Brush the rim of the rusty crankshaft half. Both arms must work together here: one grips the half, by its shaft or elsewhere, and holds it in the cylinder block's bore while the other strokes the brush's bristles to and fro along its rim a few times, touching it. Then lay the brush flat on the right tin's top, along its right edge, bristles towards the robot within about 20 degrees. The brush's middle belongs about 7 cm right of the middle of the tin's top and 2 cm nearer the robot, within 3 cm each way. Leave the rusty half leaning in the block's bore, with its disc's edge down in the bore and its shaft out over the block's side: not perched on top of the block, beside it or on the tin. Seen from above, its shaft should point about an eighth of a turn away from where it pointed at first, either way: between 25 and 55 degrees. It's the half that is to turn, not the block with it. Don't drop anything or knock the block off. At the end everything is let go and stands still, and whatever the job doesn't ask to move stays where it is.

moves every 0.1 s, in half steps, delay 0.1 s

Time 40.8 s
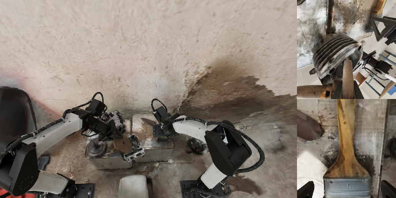C551 R524700343498596529600500509093 L468677324570570490570433524012

R486402464508492503500
R484396454510488501500
R478414435510484499500
R479434423510482497500
R482448415511482495500
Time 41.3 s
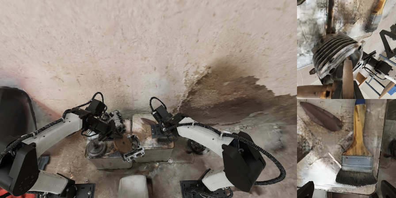C551 R519686337491593534599504516093 L468677324570570490570433524012

R489468412511484493500
R493486410511486491500
R493494412513486492500
R488498418515488494460
R483500425517488496460
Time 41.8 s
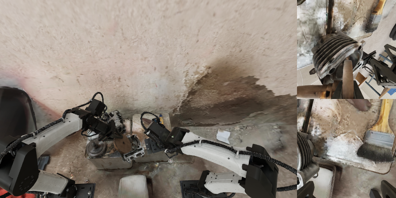C551 R511682319484591538595504532084 L468677324570570490570433524012

R482504433518490498472
R491500459516496498493
R485498476518500502500
R479496489517500506500
R473502487518496504500
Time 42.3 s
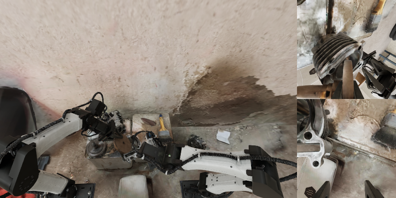C551 R506684305481589541591501541048 L468677324570570490570433524012

R475506489516496502500
R479506493514498502500
R484504496512498501500
R490500501512500501500
R491500507512498499500
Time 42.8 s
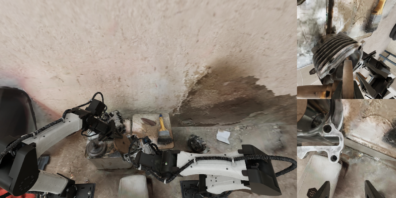C551 R502686302477587543590501544048 L468677324570570490570433524012

R490502513512498499500
R488504515510498497500
R488504517512496498500
R492502517510496497500
R494496515510496497500
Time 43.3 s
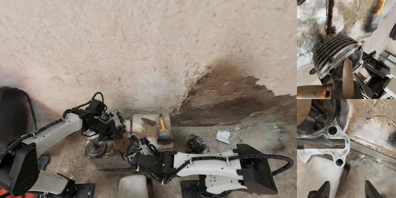C551 R499688302476586544589502545048 L468677324570570490570433524012

R499494512510496497500
R501496510511496495500
R503496510511496495500
R503496510511496495500
R505496511509498495500
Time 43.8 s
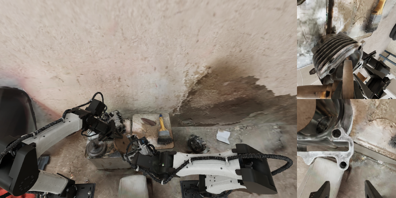C551 R499688302475586544589502545048 L468677324570570490570433524012

R505496511509498495500
R505496511509498495500
R505496509509496495500
R505496509509496495500
R505496509509496495500
R505496509509498495500
R505496509509498495500
R505498509509498495500
R505498509509498495500
R505498509506498497500
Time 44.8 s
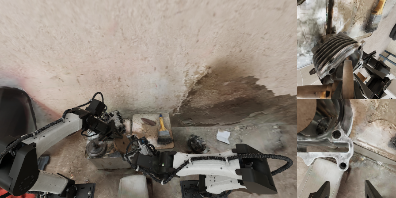C551 R499687303475586545589501546048 L468677324570570490570433524012

R503498506506498497500
R503498506506498497500
R503498506506498497500
R503496506506498497500
R503498506506498497500
R503498506506498497500
R503498506506498497500
R503496506506498497500
R503496506506498497500
R503498506504500497500
R503498504
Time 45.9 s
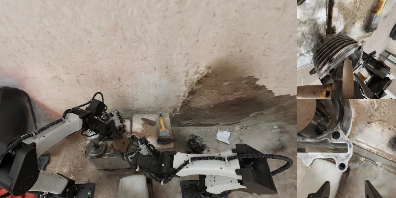C551 R499688303476585546589500546048 L468677324570570490570433524012

R501498504
R493502511 L509492505502500496490
R484504518 L515488508505502491490
R477504521504498500500 L521484511507502489490
R475494521 L520482515508502487490
R473484523505498507500 L518484514507502489490
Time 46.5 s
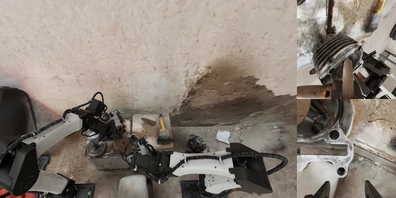C551 R499690304478586546589498547048 L468677324570570490570433524012

R475484523503498506500 L517484512507502489490
R475484525 L517486512507500489490
R475482523 L515486512507500491490
R476482515501498506500 L513488512505500491490
R477482509501498506500 L513490510505500493490
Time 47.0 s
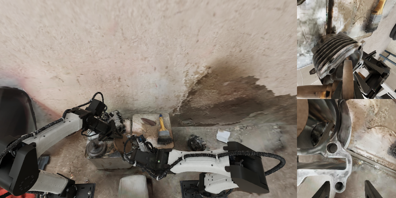C551 R497691308478585547589497546048 L468677324570570490570433524012

R479484505 L511490509505500493490
R481484506 L509492509505500495490
R481484506499498506460 L509492509505500495490
R481484506500498504460 L509492509505500495490
R481484506499498506471 L509492509505500495490
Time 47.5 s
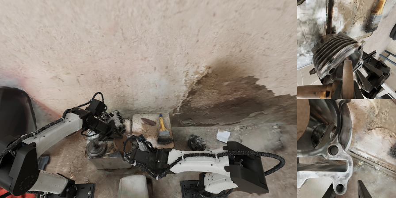C551 R496690308476585547588499547021 L468677324570570490570433524012

R491484509502502500488 L509492507505500493490
R491486509502502500488 L509492507505500495490
R493484509502500500489 L509492507505500495490
R491484509 L509492507505500495490
R491484509 L509492509505500495490
R491484509 L509492507505500495490
R491484509 L509492507505500495490
R493484509 L509492507505500495490
R491484509 L509492509505500495490
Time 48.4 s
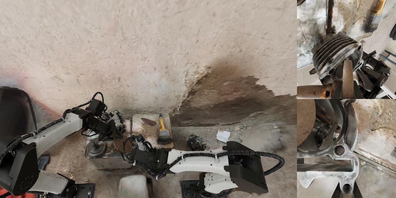C551 R496690307476585546588499547012 L468677324570570490570433524012

R491486509 L509492509505500495490
R491486509 L509492507503500494490
R491486509 L509492507503500494490
R491486509 L509492507505500495490
R491486509 L509492507505500495490
R491486509 L509492507505500495490
R491486509 L509492507503500494490
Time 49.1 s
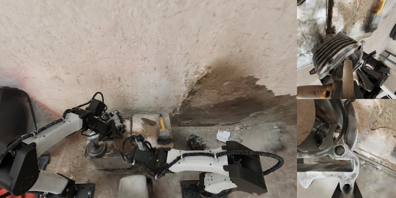C551 R496690307477586545588499548012 L468677324570570490570433524012

R491486507503502504490 L509492507503500494490
R491486507505502505490 L507494505503500494490
R491488507505502505490 L507494505
R491488507505502507490 L507494505
R491488507505502507490 L507494505
R491488507505502507490 L507494505
R491488507505502507490 L507494505
R491488507505502507490 L507494505
R491488507505502505490 L507494505
R491488507505502505490 L507494505
R493488507505502505490 L508494503
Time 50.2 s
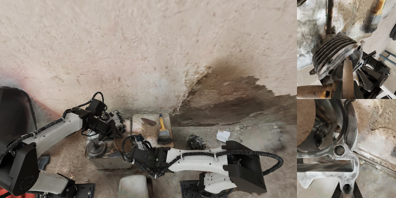C551 R496690308477586545588498548012 L468677324570570490570433524012

R493488507503502504490 L506494503
R493488507503502504490 L506494503
R511510495497500496490 L507496505498502502490
R530530484490500485490 L509496509495502507490
R534534482490500483490 L509496509495502509490
R530530484490500485490 L512490516499510512490
R528528485492500487490 L516484520501516512490
R526526487494500487490 L517482522504528513490
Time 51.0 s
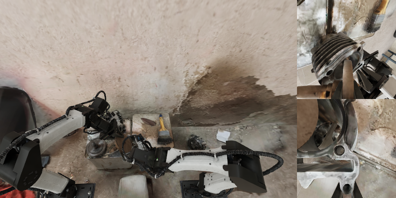C551 R496690308477586545588498548012 L470677325565574484575439523012

R524524489493500489490 L517480522511536509490
R522522489493500489490 L517478522515542506490
R519520490495500491490 L518478520518546502490
R517518492495500491490 L518476518520548499490
R515518492495502493490 L518476518521550497490
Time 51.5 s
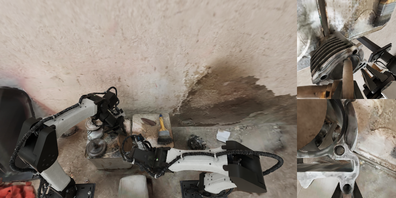C551 R496690308477586545588498548012 L473676327554579472583445507012

R515516494497502494490 L518476514521550495490
R513514494497502494490 L521474513517548494490
R511514493497502496490 L517478510515540492490
R511512495 L513482508513534490490
R509512495 L505486507511526489490
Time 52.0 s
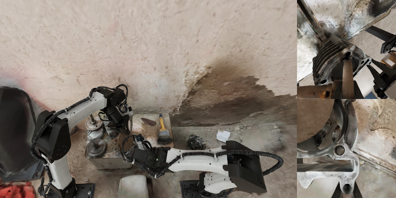C551 R496690308477586545588498548012 L476676328543582464582447478012

R509512495 L499492506509518491490
R509512495 L497492506507512493490
R506510497498502498490 L493498505505508495490
R506510497 L489502505505508495490
R506510497 L490502503505508495490
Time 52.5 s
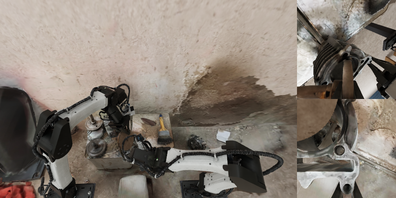C551 R496690308477586545588497548012 L476675329544582464579446472012

R506508497 L490502501504508497490
R506508497 L490502499502506496490
R506508497 L490502499502506496490
R506508497 L490502499502506496490
R506508497 L490502499502506496490
R506508497 L490502499502506496490
R506508497 L490502499502506496490
R506508497 L490502499
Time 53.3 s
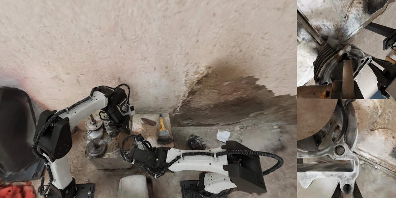C551 R496690308477586545588497548012 L476675329544582464578445470012

R506508497 L490502497
R506508497 L492502497
R506508497 L492502497
R506508497 L493502495
R506508497 L493502495
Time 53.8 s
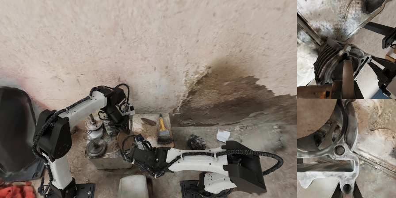C551 R496690308477586545588497548012 L476675329546581463576443469012

R506508497 L493502495
R506508497 L493502495
R504508497 L493502495
R504508497 L492502497
R504508497 L494502497
R504508497 L494502499
R511510491497498494490 L503494494498498502490
R518512484495494489490 L509486491494496497490
R518510488495494489490 L509488491494496497490
R515510490497496492490 L507490493494496497490
R515508492497498492490 L507490493496498498540
R513508494497498494490 L507492495496498500540
R513508494497498494536 L505492495496498500540
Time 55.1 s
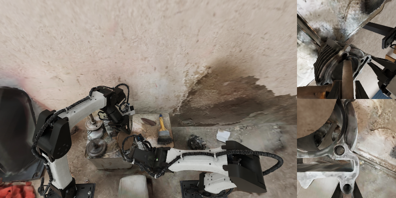C551 R496690308478586545588498548012 L476675329546581464576443469035

R513506496497498494536 L503494494496498500514
R511506495497498494527 L496482500498496500508
R509506493497496494500 L489472505500494500500
R517494480497496496500 L474448515504488499500
R524480469497494496500 L465426524509486495500
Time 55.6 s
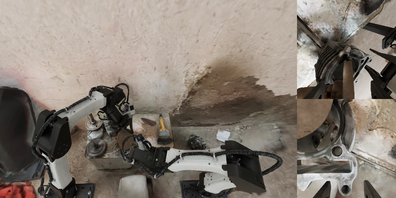C551 R496691308479586546589497546046 L475675330547581465575442468063

R526478469497494496500 L467424520509488495500
R545456463497494496500 L470420514508490497500
R563440464497494496500 L471428504504490499500
R562446469497494494500 L476446497500492502500
R553460476497494492500 L483458492496494503500
